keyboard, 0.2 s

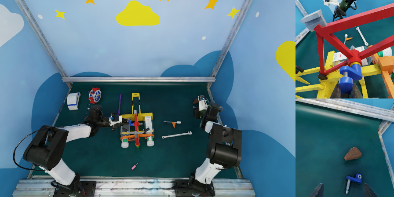R 344 778 549, -1 49 87, 98 -15 10, 54. L -123 745 419, 95 26 17, 8 33 -94, 15. Camera 871, 0 78 63, 100 0 0

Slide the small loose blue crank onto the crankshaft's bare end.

R> d15 f22 k1 e4 j3 L> x15
